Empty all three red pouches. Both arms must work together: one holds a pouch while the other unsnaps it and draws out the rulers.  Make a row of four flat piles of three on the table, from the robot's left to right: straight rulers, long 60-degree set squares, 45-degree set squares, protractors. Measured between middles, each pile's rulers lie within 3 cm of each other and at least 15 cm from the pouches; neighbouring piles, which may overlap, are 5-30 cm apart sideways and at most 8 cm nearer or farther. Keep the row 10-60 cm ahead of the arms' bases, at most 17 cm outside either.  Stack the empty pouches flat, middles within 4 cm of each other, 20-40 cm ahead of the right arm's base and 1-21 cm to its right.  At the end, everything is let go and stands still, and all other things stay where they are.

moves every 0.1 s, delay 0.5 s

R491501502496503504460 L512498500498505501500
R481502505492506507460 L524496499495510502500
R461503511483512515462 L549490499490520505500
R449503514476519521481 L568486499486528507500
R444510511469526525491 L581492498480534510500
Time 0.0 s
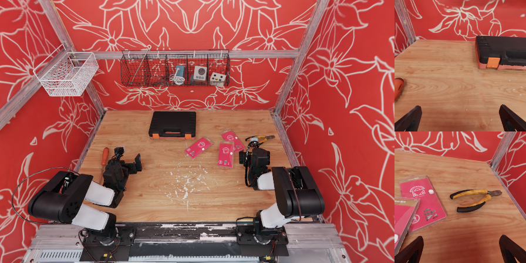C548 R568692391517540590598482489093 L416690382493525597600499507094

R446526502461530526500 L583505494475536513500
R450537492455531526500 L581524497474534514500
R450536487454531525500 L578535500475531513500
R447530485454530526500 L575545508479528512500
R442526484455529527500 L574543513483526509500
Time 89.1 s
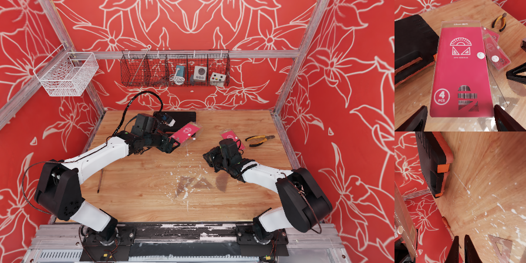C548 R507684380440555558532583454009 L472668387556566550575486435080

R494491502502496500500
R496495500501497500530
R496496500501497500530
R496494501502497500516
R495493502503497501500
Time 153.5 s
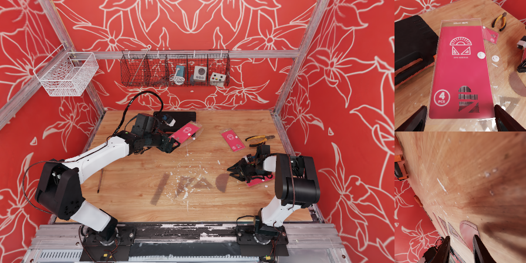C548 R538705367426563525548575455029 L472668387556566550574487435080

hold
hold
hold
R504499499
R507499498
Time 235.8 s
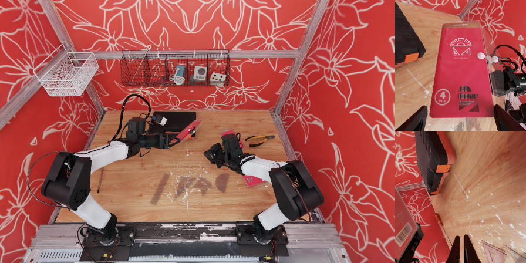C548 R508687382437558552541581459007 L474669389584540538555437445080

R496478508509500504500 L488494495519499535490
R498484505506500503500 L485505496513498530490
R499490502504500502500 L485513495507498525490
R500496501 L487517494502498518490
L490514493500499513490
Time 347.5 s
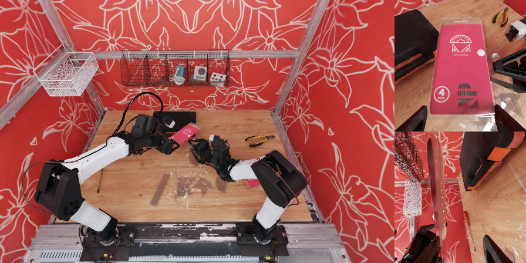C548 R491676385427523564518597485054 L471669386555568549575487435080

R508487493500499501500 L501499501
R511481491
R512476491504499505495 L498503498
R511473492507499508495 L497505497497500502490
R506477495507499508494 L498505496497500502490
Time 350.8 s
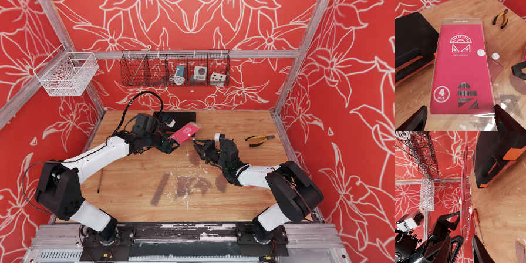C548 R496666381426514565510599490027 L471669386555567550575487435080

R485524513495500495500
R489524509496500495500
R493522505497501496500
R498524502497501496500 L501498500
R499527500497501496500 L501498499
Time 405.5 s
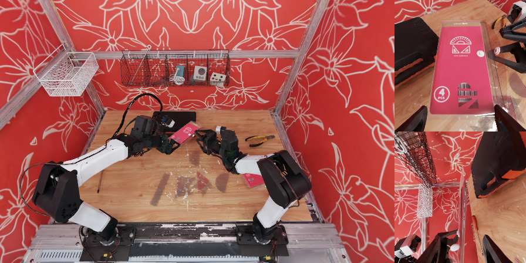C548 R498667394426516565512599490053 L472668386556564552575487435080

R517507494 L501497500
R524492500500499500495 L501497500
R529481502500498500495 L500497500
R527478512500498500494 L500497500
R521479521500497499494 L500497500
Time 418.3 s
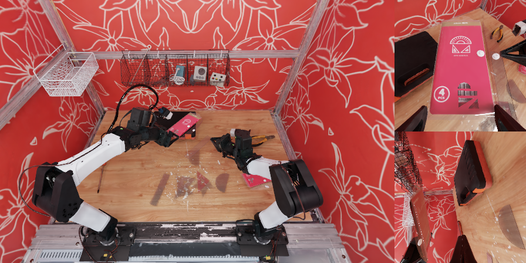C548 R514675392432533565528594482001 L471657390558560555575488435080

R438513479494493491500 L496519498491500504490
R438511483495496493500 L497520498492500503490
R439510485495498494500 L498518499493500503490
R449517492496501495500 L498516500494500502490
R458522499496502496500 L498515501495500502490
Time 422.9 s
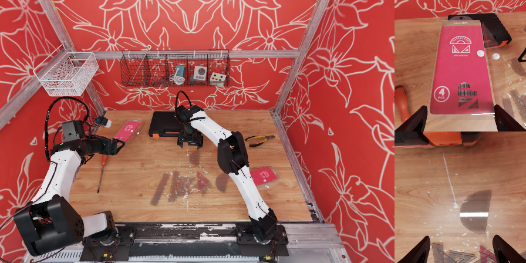C548 R489693395496600504600504496077 L410662380533565569594485469080

R509503494496500497500
R506503496497500498500
R503503497
R500503499
R499502499
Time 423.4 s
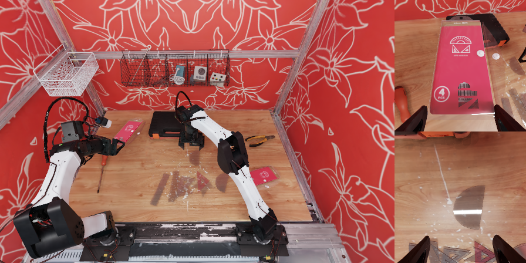C548 R491693394499600502600502497077 L410661379533565569594486468080

hold
hold
hold
hold
R499506500
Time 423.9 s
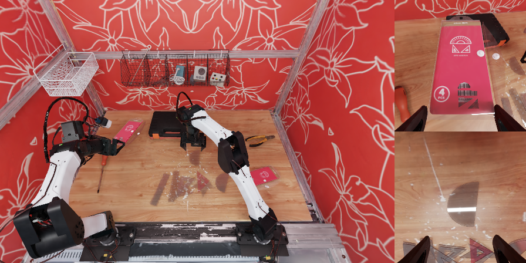C548 R493693392501600499600499497077 L411661379533565569594486468080

R500512501
R500524503
R498530506502500502500
R497528509504500503500
R495522512505500504500
R494513513506500504500
R494509512505500504500
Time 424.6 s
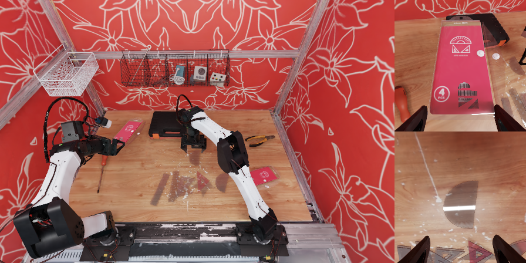C548 R494697391503600496600497497077 L411661379533565569594486468080

R495508510504500503500
R497509508503500503500
R498508506503501502500
R498506505
R499504504
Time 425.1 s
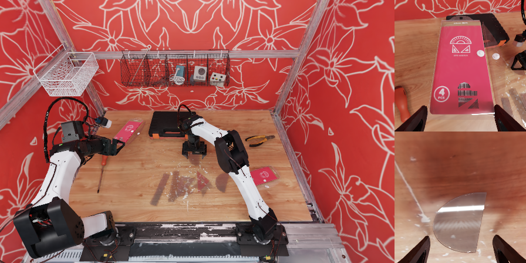C548 R495709391503600496600497498077 L411661379533565569594486468080

R499504504
R499504504501501501495
R499504504501501501495
R499504504501501501492
R499504503501501501492
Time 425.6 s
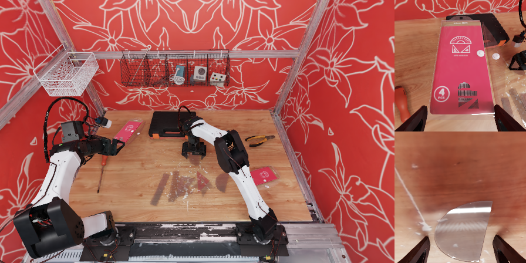C548 R494710392502600497600498498077 L411661379533565569594486468080

R500504502501501501492
R500504502500500501492
R499504502500500501492
R499504501500500501492
R498504501500500501492
R498504500500500501492
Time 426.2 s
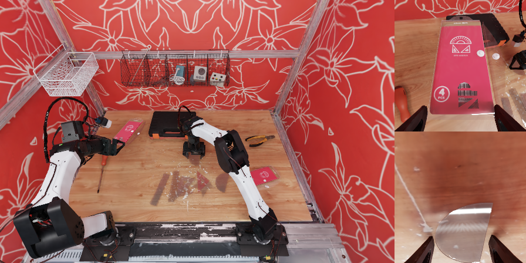C548 R494710392502600498600498498066 L411661379533565569594486468080

R498504500500500501492
R498504500500500501495
R498504500500500501506
R498504500
R498504500
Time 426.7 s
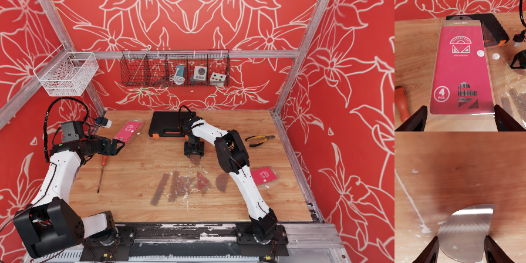C548 R494710393502600499600498497055 L411661379533565569594486468080

R498504501
R498504500
R498504500
R498504500
R498504500
R498504500
R498500500
R498496500
R498486500
R498477500
R502471496500501501500
R507468491500502501500
R518472479500504501500
R526471470501507502500
R529468469503509503500
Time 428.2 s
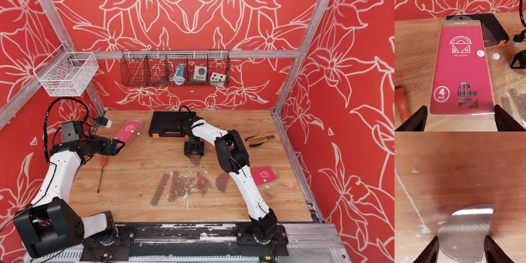C548 R494710393502600499600498497055 L411661379533565569594486468080

R525467475507509505500
R523472477508509506500
R524477475507509505500
R524479475506510505500
R524479476506510505500
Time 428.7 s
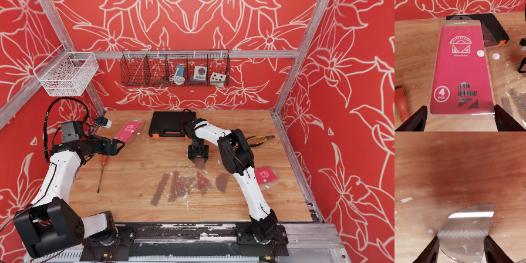C548 R502709384506600493600493495055 L411661379533565569594486468080

R525480475506510505500
R525480474506509505500
R522485477506509504500
R519489480506508504500
R510499489505506504500
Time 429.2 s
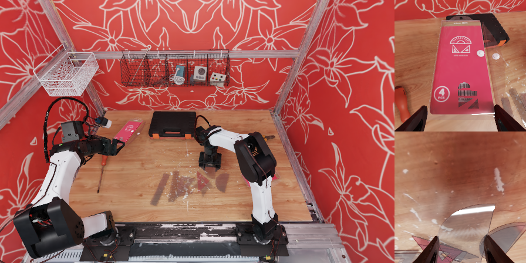C548 R517705369505600494598494483055 L411661379533565569594486468080

R504507497504504503500
R498509504505502503500
R496509506505502503500
R495506506504502503500
R496504506503501502500
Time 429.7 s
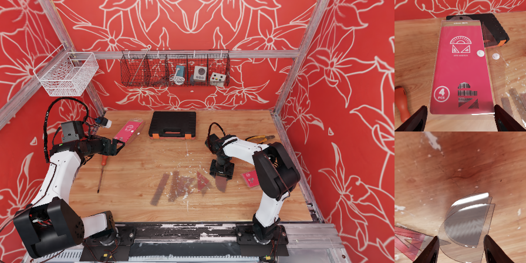C548 R528705357504600495596495474055 L411661379533565569594486468080

R496501506502501502500
R496501505
R497501505502501502516
R497501505502501502516
R496500505502501502510
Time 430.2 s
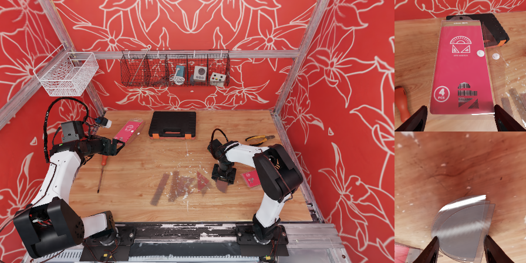C548 R529709356502600497596497473055 L411661379533565569594486468080

R495501504
R495497504
R496494504
R496481504
R496468504
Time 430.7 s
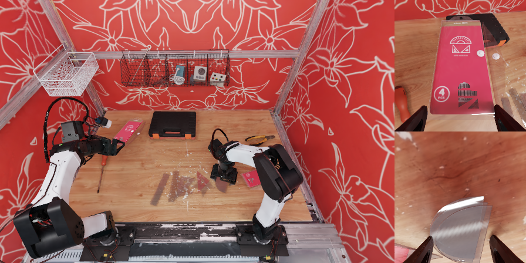C548 R529709356502600497596497472070 L411661379533565569594486468080

R495457504
R496450502
R499457498
R501466495
R502477493
R501482495
R499482498
R498482500
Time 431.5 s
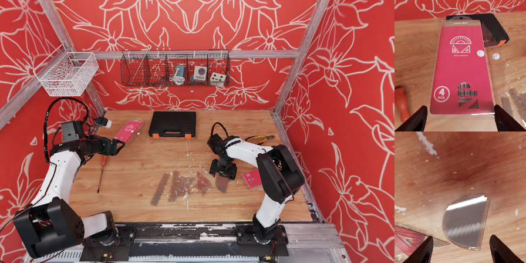C548 R528701359501600500596499472070 L411661379533565569594486468080

R498482500
R498482500502501502500
R498485500
R499490500
R500497499
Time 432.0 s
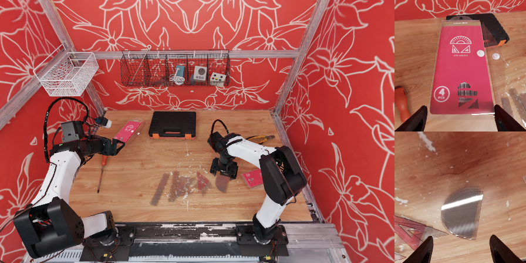C548 R529699358502600497596497472070 L411661379533565569594486468080

hold
hold
hold
hold
R489500500500499500495
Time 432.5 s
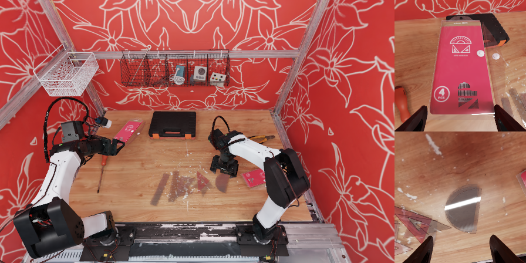C548 R528695358501600500596499471070 L411661379533565569594486468080

R479500499500497500495
R457500497500495500492
R441503495499493499492
R430505493498493498492
R429505493498494498492
R430504492498495498493
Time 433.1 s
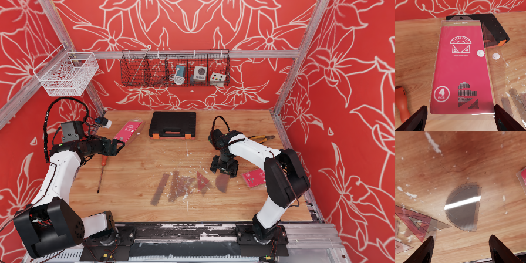C548 R527694358500600500596500471067 L411661379533565569594486468080

R432504492498496498500
R434505491498495497500
R436507491497495496500
R453509491497496495500
R469510492497497495500
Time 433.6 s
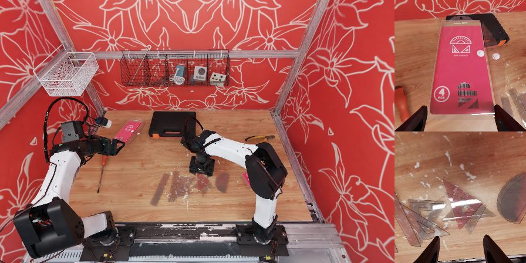C548 R500692356498600501599502484053 L411661379533565569594486468080

R491510492497499494500
R500509495497500495500
R504510497498501495500
R503511498498500496500
R502511498498500496500
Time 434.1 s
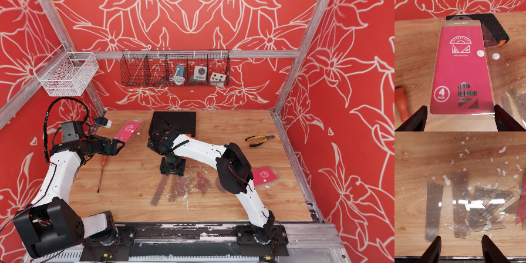C548 R471691354496600502600504494051 L411661379533565569594486468080

R501511499499500497500
R501510499499500497500
R501507499
R501504499
hold
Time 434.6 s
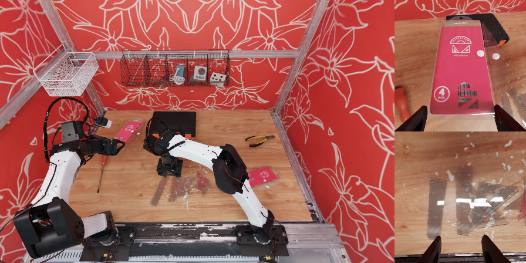C548 R470691353498600500600502493051 L411661379533565569594486468080

hold
hold
hold
hold
R502505505500500500495
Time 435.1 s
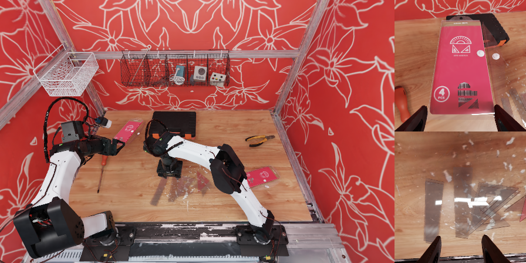C548 R470693353500600499600499493051 L411661379533565569594486468080

R502509510500500500495
R503517521500500500493
R503524531501499500495
R505529539
R504528542
R500521535502498503500
R497516528503497504500
R494510519503497504500
R494508513503497504500
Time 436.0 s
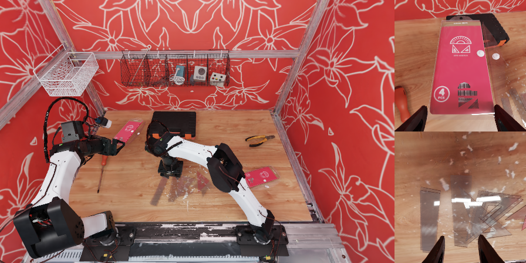C548 R471699357503600498600497492042 L411661379533565569594486468080

R495509510502498503500
R497511508501498502500
R499511506
R501510505
R501507505
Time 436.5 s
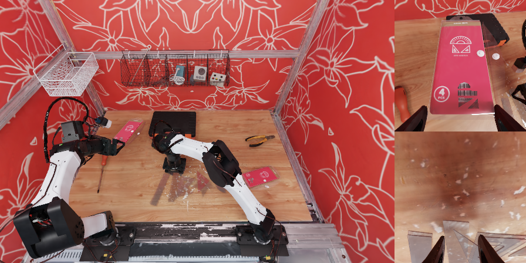C548 R473708366503600498600497492042 L411661379533565569594486468080

R501504505
R501504505501499501495
R502504505501499501495
R501503505500499501492
R501503504500499501492
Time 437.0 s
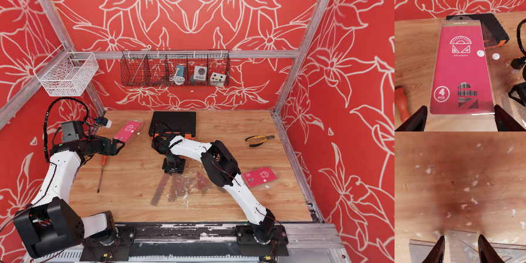C548 R471710367502600499600498493042 L411661379533565569594486468080

R501503504500499501492
R499503503500499501492
R499503503500500501492
R499503503500500501495
R499503503500500501495
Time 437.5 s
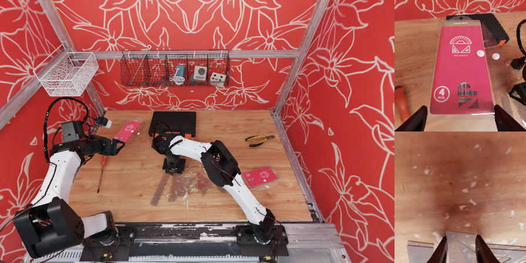C548 R472711367502600499600498493033 L411661379533565569594486468080

R499503503500500501506
R499503503
R499503503
R499503503
R499503503
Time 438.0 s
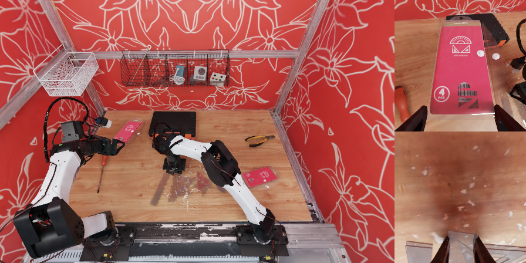C548 R472711367502600498600497494029 L411661379533565569594486468080

R499503503
R499503503
R499503503
R499503503
R499503503
R499503503
R499503503
R498501503
R498498503
R497492503
R497487503
R496482503
R496477500
R498479498
R501483496
R503489495
R503491494
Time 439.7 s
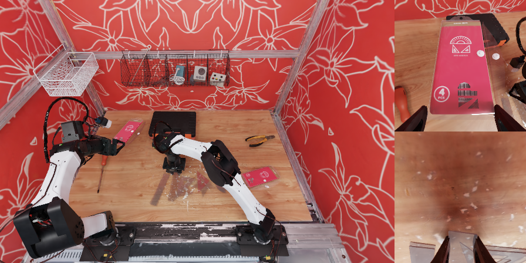C548 R471710368501600499600499494029 L411661379533565569594486468080

R501492496
R501492496
R500492496
R501492496
R500492497
